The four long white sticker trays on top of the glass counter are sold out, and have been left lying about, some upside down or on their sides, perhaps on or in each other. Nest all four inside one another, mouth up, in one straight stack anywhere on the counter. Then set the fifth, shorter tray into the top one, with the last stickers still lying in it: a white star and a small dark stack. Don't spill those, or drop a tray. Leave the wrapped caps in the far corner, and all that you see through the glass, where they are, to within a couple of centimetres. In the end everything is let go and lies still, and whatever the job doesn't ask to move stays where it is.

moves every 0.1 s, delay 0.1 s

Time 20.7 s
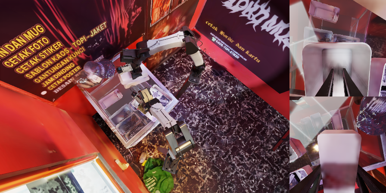C573 R480728364471595489461498592077 L498751313475594522563499578023

R521471494488501501490 L499485497503499502500
R523470491484502502490 L500475497504499503500
R524472487482502502490 L500465498506499504500
R522473483480502503490 L497457502510499506500
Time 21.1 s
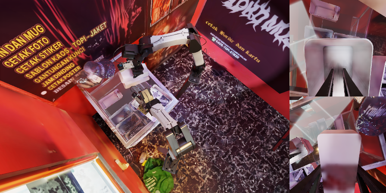C573 R483722363468593480461506592077 L499749311475595521563499578023

R520475481478502503490 L497455503511499506500
R521476480477502503490 L500456502514500504500
R521477480476502503490 L503458500516501501500
R522477480476502503490 L507457501520502498500
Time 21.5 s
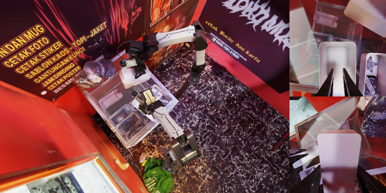C573 R486717358462586465462521590077 L499739311471591530563495578023

R523478479475501502490 L508456502523503496500
R523478479475501502490 L510456502525504495509
R523478479475501501490 L513457502527506494509
R524479480475500500490 L515457502528507493500
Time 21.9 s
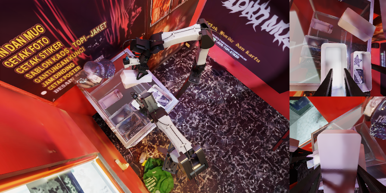C573 R488713353456573448462537585077 L500729311473583548563477574029

R524479480475500500490 L517457501528507492500
R525479481475500500490 L519456501528508491500
R526480481475500499490 L520455501528508491500
R526480482476499499490 L521455500528509491500
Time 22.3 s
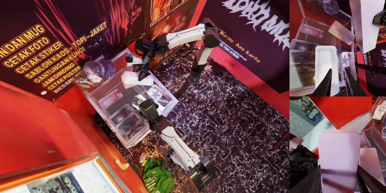C573 R491709348451557434460552575077 L503719311480569570563455563031

R526481483476499498490 L522455499528509491500
R526482483476498497490 L522456498527509490500
R527483484476498496490 L522456497527510490500
R527484485477497495490 L522457496526510490500
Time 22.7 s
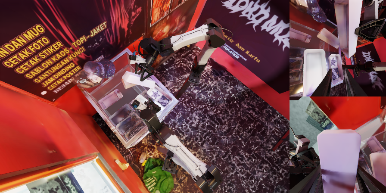C573 R493703343447538424456565562077 L506708311487548587562436545031

R528485485478497494490 L523458495525510490500
R527486485478496494490 L523460495523510491500
R527488485480496493490 L522464494520510491500
R524494488485496492490 L518473495514508492500
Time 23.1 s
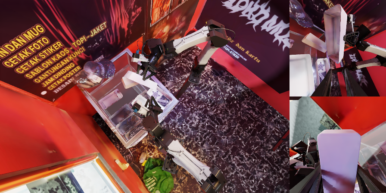C573 R497698340446518418452574547077 L510697311495524597559423522031

R522498488485496491490 L515479497511508492500
R520498488484496493490 L511481500511507493500
R519500488485496492490 L509486503508505494500
R517506490487497489490 L507494505503504495500
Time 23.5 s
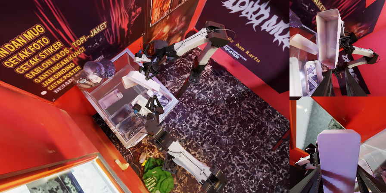C573 R500694337448504415449579534077 L513691312501511599556417509031

R514509492490497489490 L506496507501503497500
R512508493491498490490 L506494507502503500500
R511506494492498492490 L505491507503502501500
R511506493491498493490 L504490506503501502500
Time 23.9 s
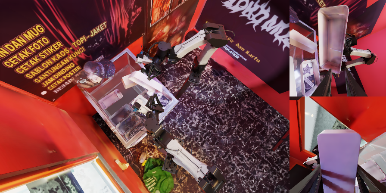C573 R503692335450496413450583525077 L514692314504511599551414507031

R509507495493499493490 L503491504
R507511496495500492490 L502490502
R505510498497500493490 L502490501502500502500
R504510499498501494490 L502489500502500502500
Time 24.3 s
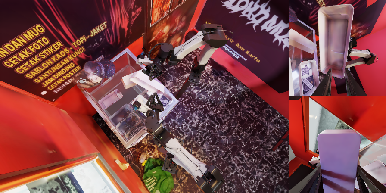C573 R504691333452491413450585518077 L514693316505511599551414507031

R504510499499501495490 L502489500502500502500
R504509499499501496490 L502489500502501503500
R504509499499501496490 L502489499502501503500
R503506499499500497490 L502489499503501503500
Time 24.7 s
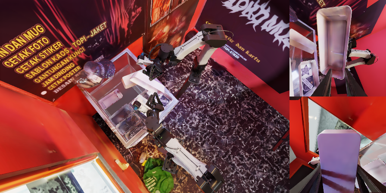C573 R505692333451491413453586518077 L514693316504511599550414508031

R502502500 L502489500503500503500
R501500500 L501490500502500503500
L500492500
L499494500
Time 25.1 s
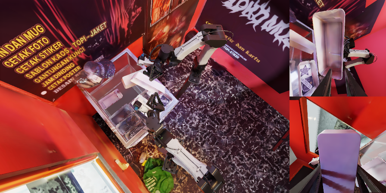C573 R505694333451492413455587517077 L515691316505510599552415506031

L499497500
hold
hold
hold
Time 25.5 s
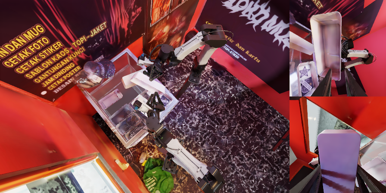C573 R505694333451492413455587517077 L515690316505509599553415505031

hold
hold
L500499505502501499500
L500497509503501499500
L500498518504502497500
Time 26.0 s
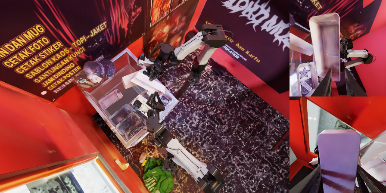C573 R505694333451492413455587517077 L514689316505507600554416504031

L501500524503502495500
L501502523501501494500
L500503519500500495500
L499502514500499496500
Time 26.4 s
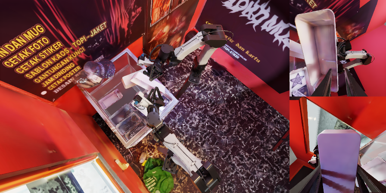C573 R505693333451492413455587517077 L515688323508504600554416499031

L498503511499499497500
L499503507499499497500
L499502505
L499503504
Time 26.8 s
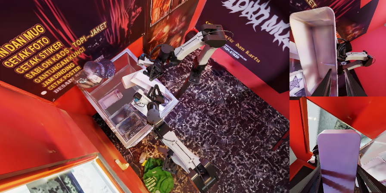C573 R505693333451492413455587517077 L515688326507504600553415499031

L500503503
L500504503499500497469
L500504503499500497468
L500503502500500498491
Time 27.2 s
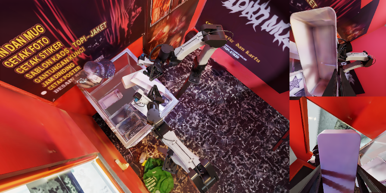C573 R505693333451491413454587517077 L515688326506504600553415500006

L502501502
L502501501
R501501499 L502501501
R501501498 L502501501
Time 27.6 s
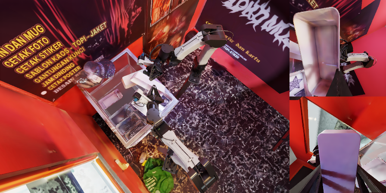C573 R505693334451491414454587517077 L514688326506504600552415500002

R501501498 L502501500
R501501498 L502501500
R501501498 L503501500
R501501498501500500516 L503501500
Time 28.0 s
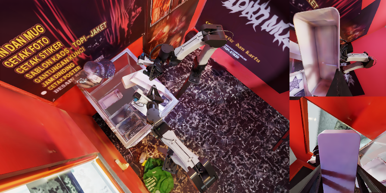C573 R505693334450491414454587517077 L514688326506504600552414500002

R501501498501500500516 L503501500
R501500499501500500511 L502502499
R499498503 L499503498
R499497503 L498504498
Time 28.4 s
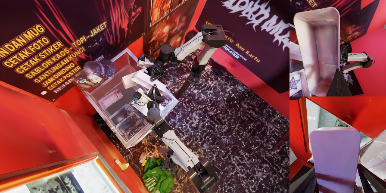C573 R506694332452492413455588517091 L515688327507503600551414499002

R499497503 L498503498
R499497503 L499503498
R499498503 L500503499
R502494504499501502500 L499503499
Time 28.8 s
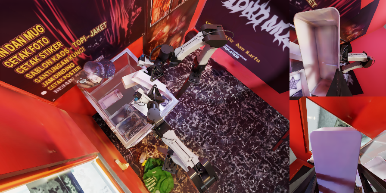C573 R506694332452492413455587518091 L515688327507503600551414499002

R505491506499500503500 L499503499
R507493511 L499503499
R509498514 L499502499
R510502515 L499492497499499503499
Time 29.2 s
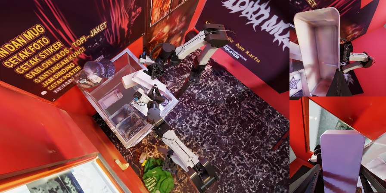C573 R507691335451491413452586518091 L516688327507503600552414499002

R511504515 L499481496498498506499
R504496514504500501500 L498480495496496509499
R498486513509500503500 L495480496494495511499
R493488512514501505500 L493485496492494513498
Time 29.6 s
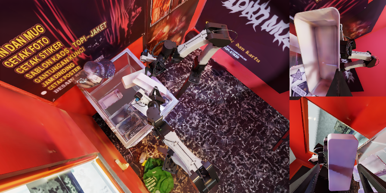C573 R509694340450495414457588520091 L517691325508514599551414508002

R489487511517501510500 L492488496491493514499
R486499511520501510500 L490492498489493514498
R483507512522501509500 L489497499486493513498
R481506514524501509500 L491497500486494514498
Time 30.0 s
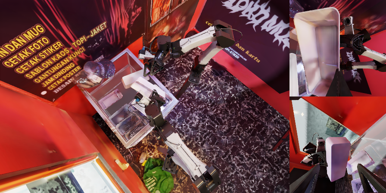C573 R507696344449513415463586535091 L515696321501533594554420527002

R479504516525501511500 L490497500486494514499
R476506518527500511500 L490497501485494514498
R474512520528500508500 L490497501484494513498
R472516522529500506500 L490498502484494513498
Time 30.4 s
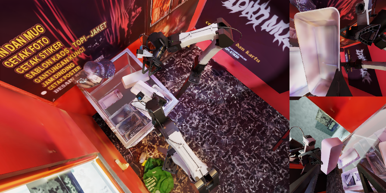C573 R504699348451534420464576554091 L515700318496553585558433545002

R471517523530499506500 L490498502484494514498
R471519524530499505500 L490500502484494513498
R471521524530499504500 L490500502484494513498
R471525523530499502500 L490500502484494513498
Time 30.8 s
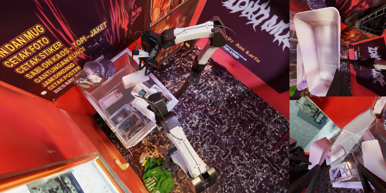C573 R499705354453556431464559572091 L516705316489570571562449560002

R470527522530499500500 L490501502483494513498
R470530518529498499500 L490502502484494513498
R470532513529498498500 L490503502484494512498
R471534511529498497500 L490504502484494512498
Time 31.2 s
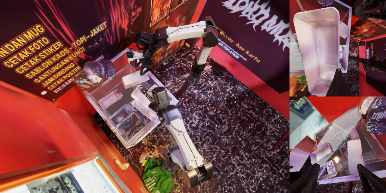C573 R493712361457574449464538585091 L516710315482583553564469570002

R472535510529499496500 L490505503485494512498
R473536510528500495500 L491508503486494512498
R474536509528500495500 L491511503486493511498
R476535509526500495500 L492513504487493510498
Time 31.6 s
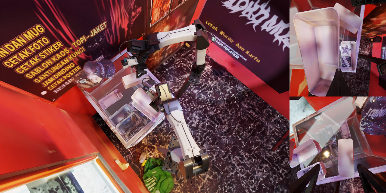C573 R486721362463588469463516591091 L516716313475591534565489575002

R479533508524500495500 L492513505489494509498
R484524507517501497500 L492505506494495508498
R491521506511501497500 L493503504497495506498
R497519505506501497500 L494502503498496505498
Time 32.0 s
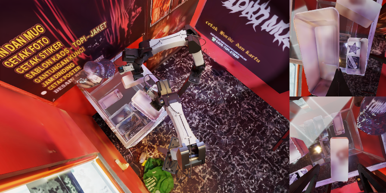C573 R482729363468594487461500592091 L515723312471594520563503578002

R499520502504501496500 L496504502497497504498
R500522501503501495500 L497507501497497503498
R501524500503501495500 L498507500497498503498
R502525500503501495500 L498508499496498503498
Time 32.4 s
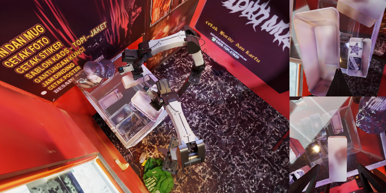C573 R482731365469595490462497592091 L515724311470594518562505578002

R503524500502501494500 L499510498496498503498
R503526499502500494500 L499511499495498503498
R502526499502500494500 L498511499495498503498
R502523499502500495500 L498509500496498503498
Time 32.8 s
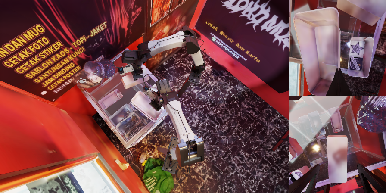C573 R482733365471595491462497592091 L515726311470594515562507578002

R502521499502500496500 L498506500497498503498
R502519499502501496500 L498503500498498503498
R502518499501501496500 L498503500498498503498
R501517498501501497500 L498503500498498503498
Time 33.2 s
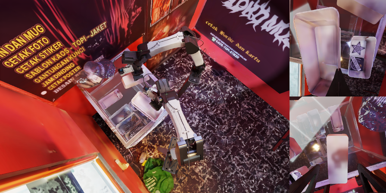C573 R483734365472596491462498592091 L515727311471595514562508578002

R501517498501501497500 L498503500498498503498
R501515498501501497500 L498501500499498503498
R501509499
R499503500
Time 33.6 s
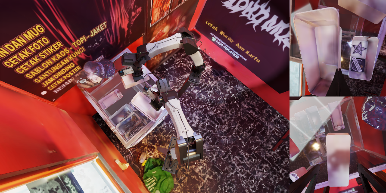C573 R483738364475597492461498592091 L515728311469594512561510578002

hold
hold
hold
hold
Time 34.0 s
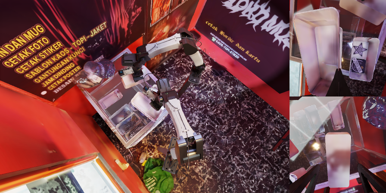C573 R483739365476597492462498593091 L514728311468594512560511579002

R499504500500499499500 L501505501498501499498
R498509499 L501511501497501499498
R498518499500499497500 L500520501494501498498
R498524499500499496500 L500526502492501498498
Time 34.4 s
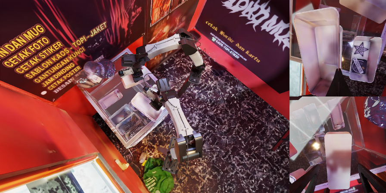C573 R483741365477597493462498593091 L514730311468594509561513578002

R499523499500499496500 L500525502493501498498
R498519499500499497500 L500520503495501498498
R498510499 L500512503
R498506499 L500509503498501499498
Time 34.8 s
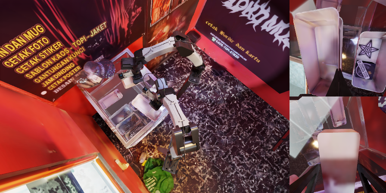C573 R483749365482598493462499593091 L514738311470595501561519577002

R498502499 L500506502
R500502499 L500505502
R501502499500499499473 L500501502501501500522
R501502500500499499473 L500500503501501500522
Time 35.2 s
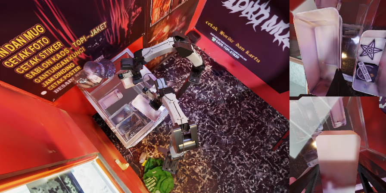C573 R482750364481598493462499593085 L514740311471596499561520577006

R501502500500499499486 L500500502501501500514
R501502500500499499486 L500500502
R501502500500499499486
R501502500
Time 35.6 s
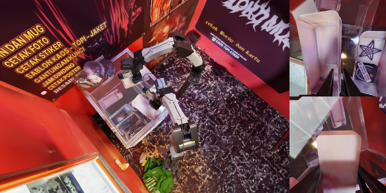C573 R482750364481598493462499593078 L514740311471596499561519577023

R501502500
R501502499
R501502500 L500494500502501500500
L500488501504501500500
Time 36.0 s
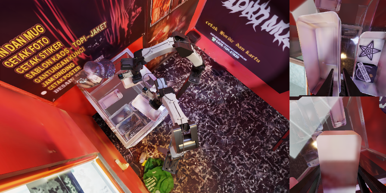C573 R482750364481598493462499593078 L514740311470596500561519577023

R500492499500499501490 L500483500505500501500
R498482499499500503490 L500477500507500501500
R497476499499500505490 L500473499508500502500
R497470499499500506490 L501473499508500502500
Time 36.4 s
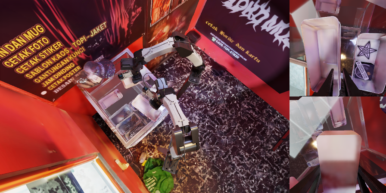C573 R482750364481598493462499592078 L514737312470595504562517577023

R497459498495501508490 L501472498512500499500
R497447496491501510490 L501472497516501498500
R497436494485502512490 L502470497521502495500
R497429491480503513490 L502470496523503493500
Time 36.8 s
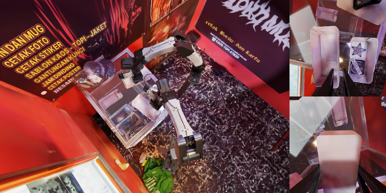C573 R484747364482598490461502592078 L514729313469593517563507578023

R499429491477504513490 L502471495523504491509
R503434488474504512490 L504473495523505491509
R508441483472504511490 L506474496524506490500
R510445480471504511490 L507474496524506490500
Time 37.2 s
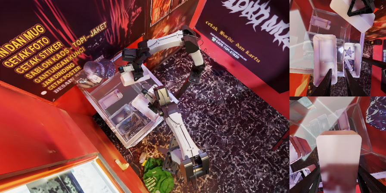C573 R483733362473592473462516591078 L513720312473587542564483575031

R514448477470504510490 L508473496524507490500
R516448476470504510490 L509472497525508490500
R518449476469504509490 L510472497525508490500
R519449476469503508490 L512472497525509490500
